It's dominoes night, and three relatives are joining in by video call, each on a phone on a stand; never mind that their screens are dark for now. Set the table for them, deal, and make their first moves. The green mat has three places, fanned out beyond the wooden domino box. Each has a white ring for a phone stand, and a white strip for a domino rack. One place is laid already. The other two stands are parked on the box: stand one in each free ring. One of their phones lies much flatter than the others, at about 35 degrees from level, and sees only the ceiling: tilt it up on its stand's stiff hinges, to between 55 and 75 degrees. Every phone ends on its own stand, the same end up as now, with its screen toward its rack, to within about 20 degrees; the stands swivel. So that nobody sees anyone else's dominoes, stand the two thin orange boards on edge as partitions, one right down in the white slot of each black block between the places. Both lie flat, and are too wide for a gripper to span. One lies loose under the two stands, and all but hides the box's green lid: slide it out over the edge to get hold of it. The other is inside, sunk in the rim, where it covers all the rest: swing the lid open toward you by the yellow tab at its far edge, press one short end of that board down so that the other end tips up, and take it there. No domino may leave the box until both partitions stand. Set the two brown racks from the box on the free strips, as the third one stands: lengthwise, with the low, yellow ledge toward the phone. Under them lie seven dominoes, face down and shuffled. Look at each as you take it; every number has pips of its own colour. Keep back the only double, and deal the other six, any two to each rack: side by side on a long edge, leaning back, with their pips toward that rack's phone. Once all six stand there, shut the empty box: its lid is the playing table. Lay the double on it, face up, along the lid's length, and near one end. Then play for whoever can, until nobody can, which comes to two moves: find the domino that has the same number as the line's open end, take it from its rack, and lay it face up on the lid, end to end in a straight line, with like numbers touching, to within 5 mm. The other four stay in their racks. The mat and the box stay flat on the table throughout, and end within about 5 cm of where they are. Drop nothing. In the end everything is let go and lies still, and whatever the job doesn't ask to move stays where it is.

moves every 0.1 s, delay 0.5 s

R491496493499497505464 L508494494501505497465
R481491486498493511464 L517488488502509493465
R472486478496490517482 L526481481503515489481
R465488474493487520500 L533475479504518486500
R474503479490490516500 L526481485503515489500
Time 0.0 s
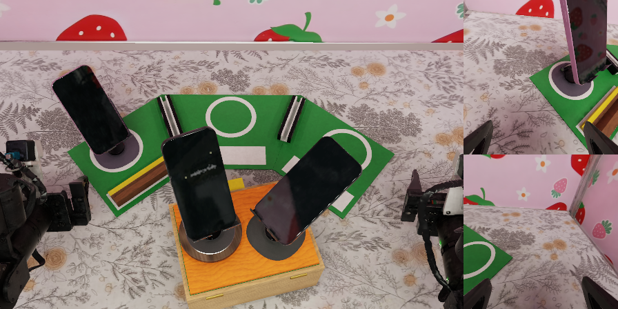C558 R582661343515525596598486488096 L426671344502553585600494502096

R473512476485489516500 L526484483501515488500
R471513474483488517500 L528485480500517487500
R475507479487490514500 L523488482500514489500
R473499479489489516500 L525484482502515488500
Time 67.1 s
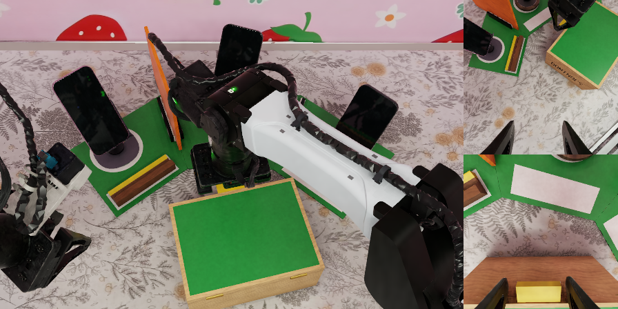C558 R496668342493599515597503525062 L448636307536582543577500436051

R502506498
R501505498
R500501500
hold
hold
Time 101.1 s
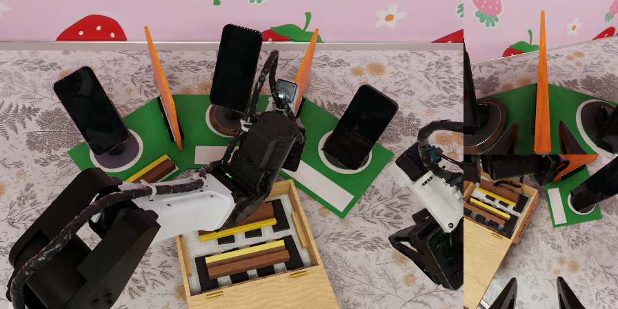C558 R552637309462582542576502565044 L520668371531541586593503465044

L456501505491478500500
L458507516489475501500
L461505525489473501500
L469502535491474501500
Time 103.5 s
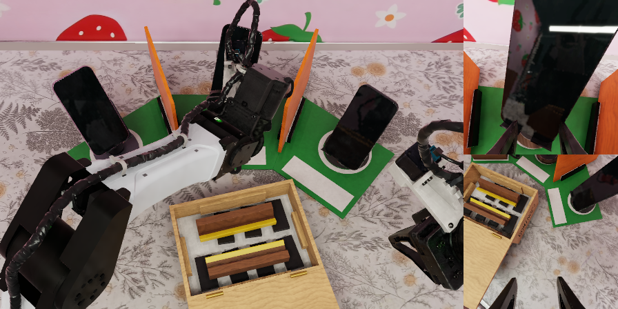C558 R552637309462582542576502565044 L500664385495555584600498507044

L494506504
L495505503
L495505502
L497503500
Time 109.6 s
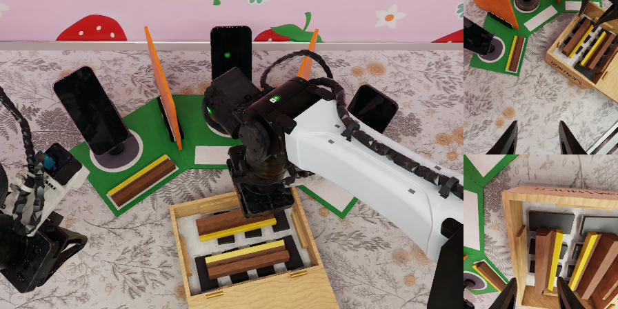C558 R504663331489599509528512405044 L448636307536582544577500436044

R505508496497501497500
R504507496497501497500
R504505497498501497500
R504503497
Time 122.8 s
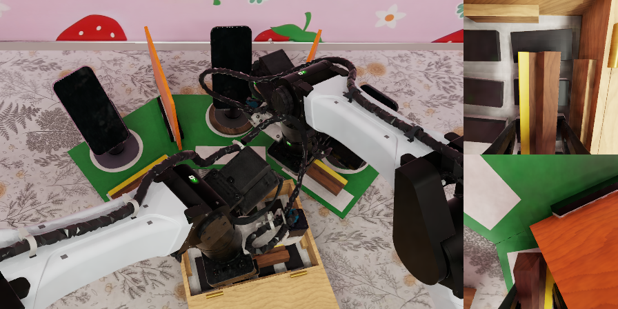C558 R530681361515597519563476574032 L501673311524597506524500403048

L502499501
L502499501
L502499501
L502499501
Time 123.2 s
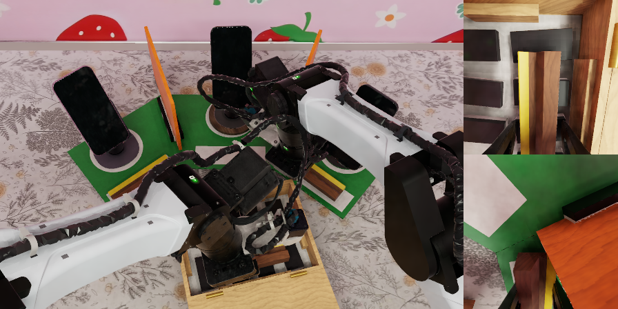C558 R529685360517597515563477574032 L501673311524597505524500403048

L502499501
L502499501
L502499501
L502499501
R500500500500499500521 L501499500500500500474
R500500500500499500521 L501499500500500500474
R500499500500499500515 L500499500500500500486
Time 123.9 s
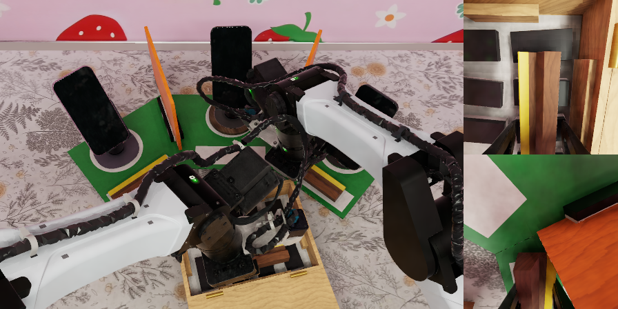C558 R530685360517597515563477574032 L501673311524597505523500403048

L499499500500500500491
L499499500500500500491
L499499500500500500491
hold
hold
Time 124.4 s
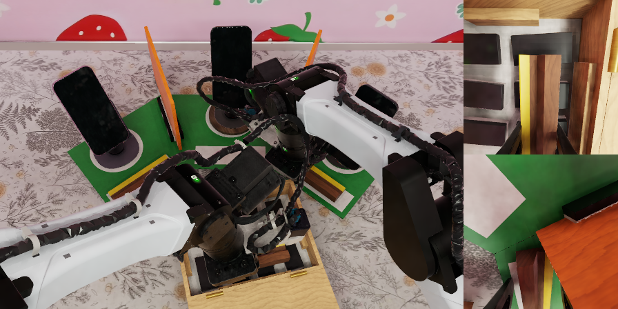C558 R530685360518597516563476574052 L501673311524597506523500403032

R499500499499500501470
R499500499499500501470
R499500499499500501485
hold
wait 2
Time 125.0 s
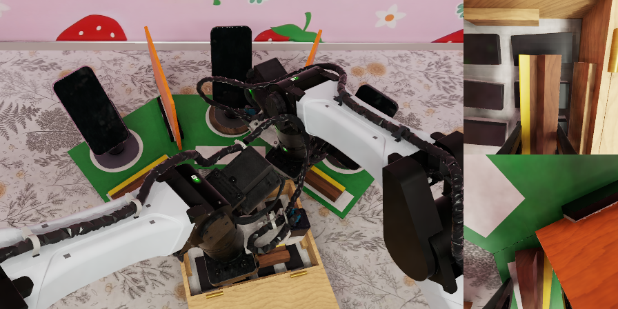C558 R530685360518597516563476574038 L501673311524597506523500403032

R499493501501500501500
R499486503503500502500
R499481504505500502500
R499476505506500503500
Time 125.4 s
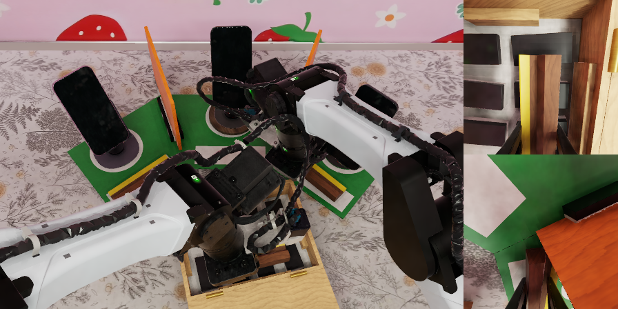C558 R530685360518597515563477574023 L501673311524597506523500403032

R503480501505500503500
R507484497504500502500
R507489497503501501500
R506495499503501501500
R504497501503501501500
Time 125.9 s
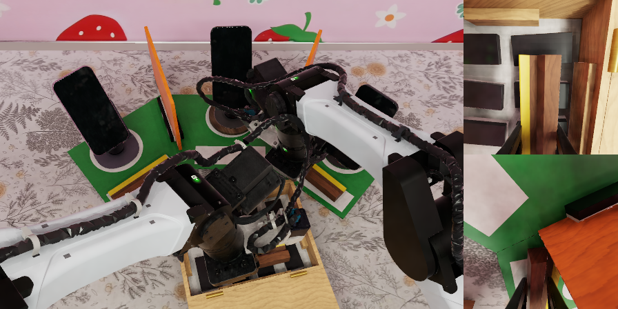C558 R529684360517597515563477574023 L501673311524597506523500403032

R505498500
R504494503503501501500
R504497502
R505500501501501500500
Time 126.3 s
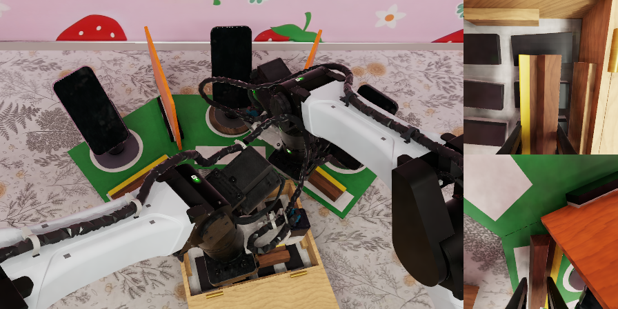C558 R530683358517597515562478575023 L501673311524597506523500403032

R505502501
R505504500
R505504500
R505503500
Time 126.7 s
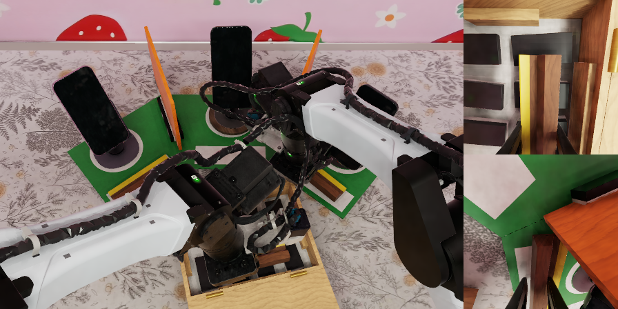C558 R531684357517597515562478575023 L501673311524597506523500403032

R505503500
R505503500
R506503500
R505503500
R505503500
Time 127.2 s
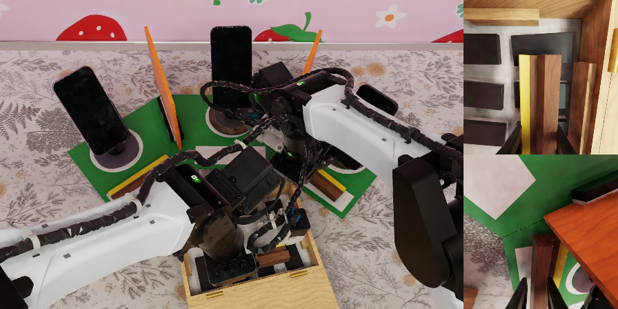C558 R531684357516598515563478575023 L501673311524597506523500403032

R506503500
R506503500
R505504499
R503502500
R501502500
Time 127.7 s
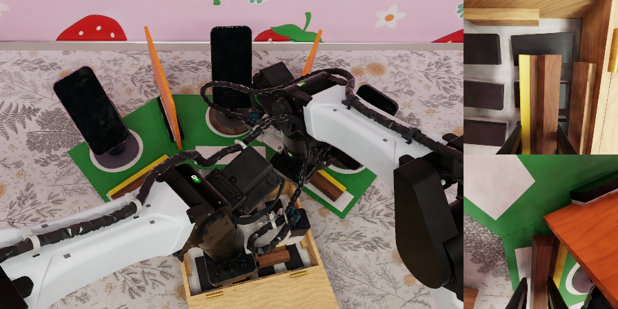C558 R531684357516597516563478575023 L501673311524597506523500403032

R501501500499500498488
R501501500499500498488
R501501500499500498493
hold
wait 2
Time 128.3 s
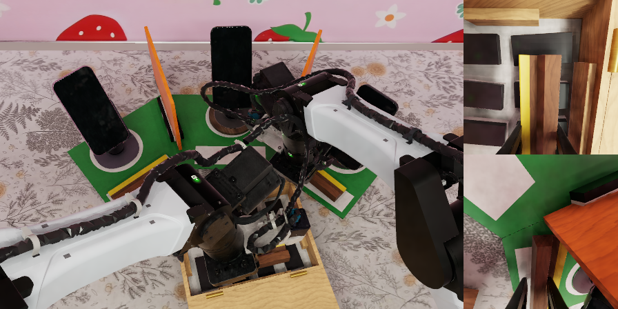C558 R531684357516597516563478574016 L501673311524597506523500403032

R501502500500501499506
R501502500
R501502500
R502502500
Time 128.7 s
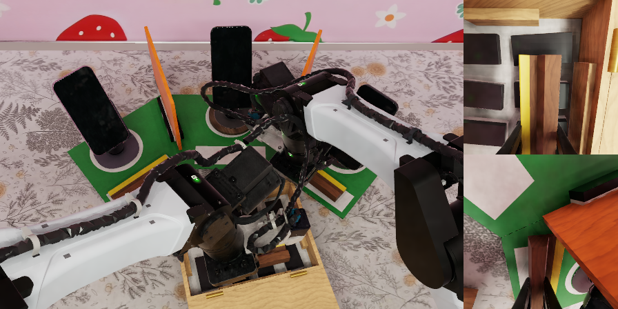C558 R531684357516597516563478575014 L501673311524597506523500403032

R501502500
hold
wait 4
R502500497
R504499495
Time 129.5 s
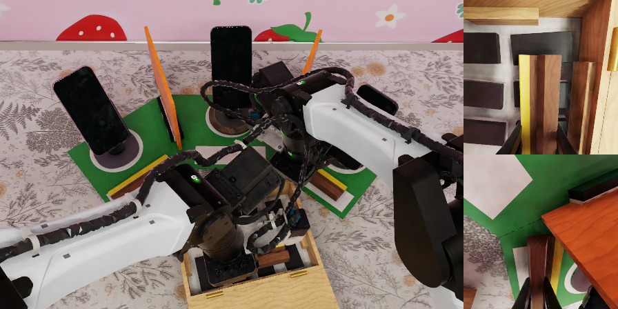C558 R531684357517597516563477574014 L501673311524597506523500403032

R505498493
R505499490
R506501488
R507502486
R507502486497499499500
R506502487496499498500
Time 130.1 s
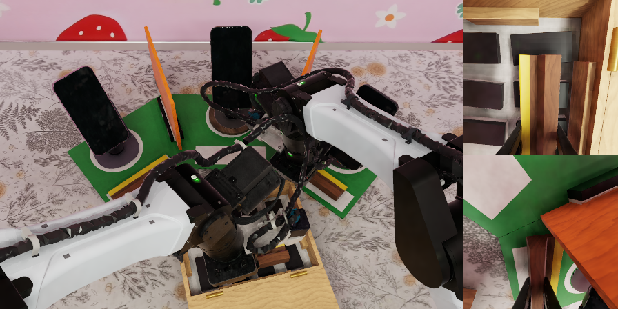C558 R531684357516597517563476574014 L501673311524597506523500403032

R505502488495498498500
R506502488495498498500
R506502488495499498500
R505502488495499498500
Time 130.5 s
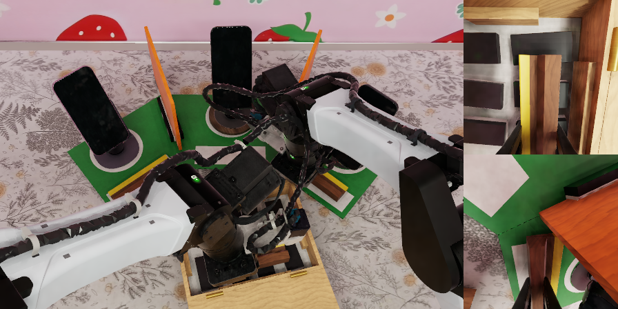C558 R532684357516597519564475573014 L501673311524597506523500403032

R505502488495499498500
R505502488495499498500
R505496490497498499500
R504490491498498500500
R503486492499499500500
R501482495501498501500
R501485496501498501500
R501489497500498500500
R500489499
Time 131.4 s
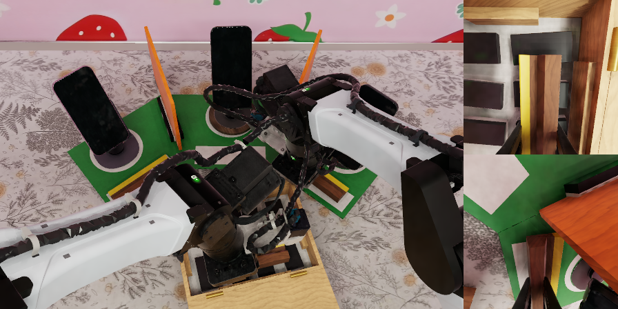C558 R532684356516597518564476573014 L501673311524597506523500403032

R500491499
R501494498499498500500
R501495498
R501498497
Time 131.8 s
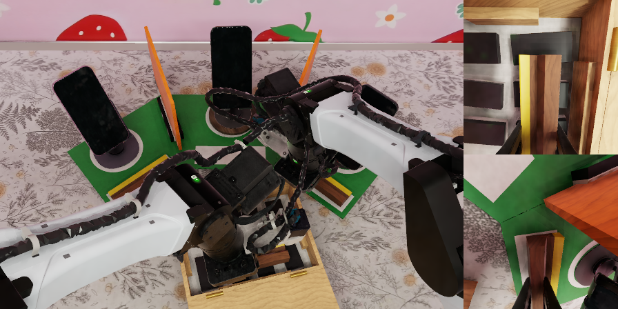C558 R533684355517597517564476573014 L501673311524597506523500403032

R501501497498498499500
R501502496497498499500
R501502496497498499500
R501501497498498499500
R501502497498498499500
R501501497498498499500
R501501497498498499500
R501502497498498499500
R501501497
R502502497
R501500497498499499514
R501499497498499499513
R501499497498499499508
R501500498
R499490501501499501500 L500494500
R498480503504499503500 L500487500
R496469505506499504500 L500480500
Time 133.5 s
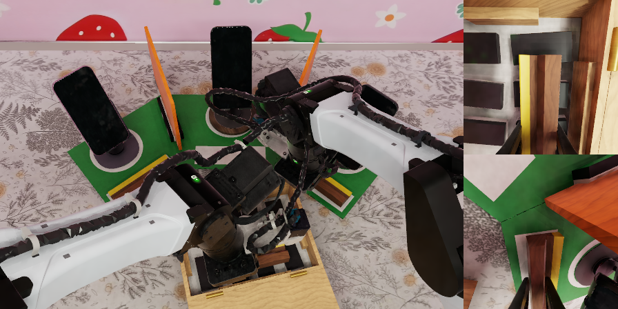C558 R533684354517597517563476574027 L501673311524597506523500403032

R495458507509499505500 L502474501
R494445507510499507500 L503466502
R494433508511499509500 L502463502
R497431499511499511500 L500466505
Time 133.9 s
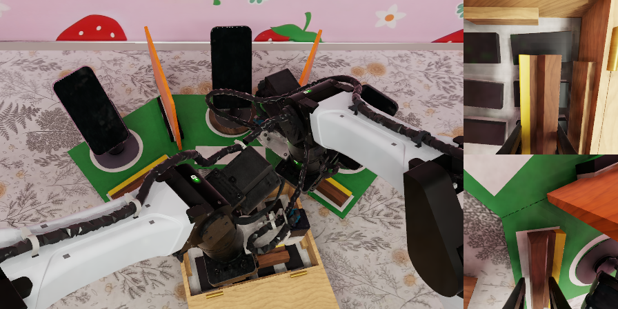C558 R533684354517597516563477574027 L501672310523597505523499403032

R499432492511498514500 L498471508500501500490
R500445491510499514500 L498481506
R503454484509499515500 L495487515500502500490
R504461479509499517500 L494490525501503500490
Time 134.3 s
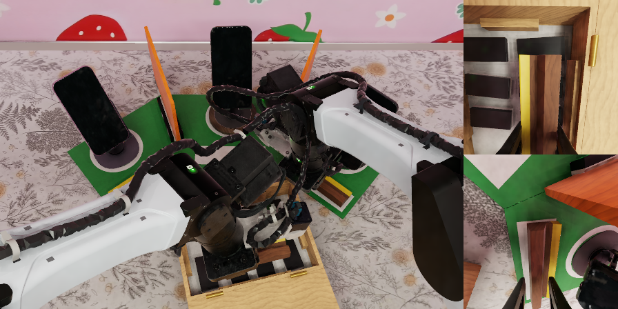C558 R534677353517597517563476574027 L501665311524597506523500403032

R505461474509498519500 L494491533503504499490
R505456476511499522500 L495495540504506499490
R503455479513500524500 L495502541503509500490
R503458477513500524500 L494505543503510501490
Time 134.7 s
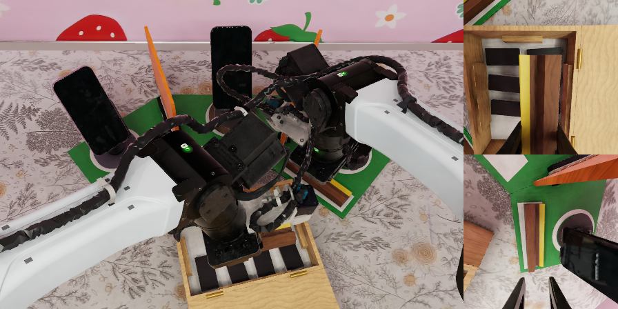C558 R538663347509597522564477573027 L501656314526596507523501403032

R496468488511499519500 L497506530502508501490
R495469487511500519500 L498508529503509501490
R497469484511500519500 L499511532504510502490
R503467474511501520500 L499512542505511501490
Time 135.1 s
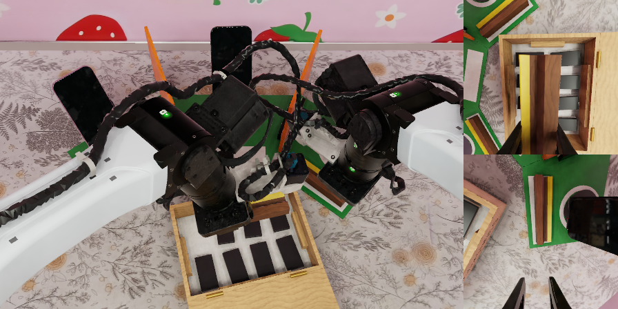C558 R544657336498597524568483572027 L499652324529595512520506402032

R499466485512501517500 L498513534503508502490
R497466484512500517500 L498519533503507502490
R498470479510500517500 L500523532503507502490
R502470470509501518500 L501527540504507502490
